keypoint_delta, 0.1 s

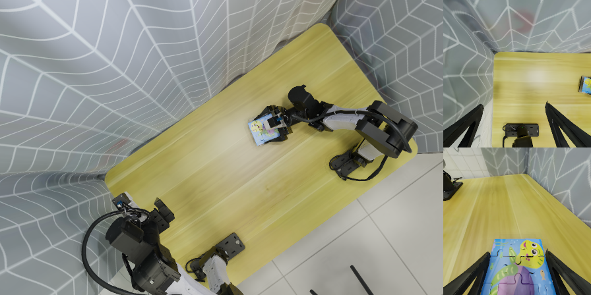R 136 1195 115, -84 42 -35, -38 2 93, 84. L -216 933 -133, -27 88 39, 81 -1 58, 92. Camera 1237, -1 100 5, 100 1 0

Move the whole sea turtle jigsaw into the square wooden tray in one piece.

R526489515491490515503485477 L500500500500500500500500500
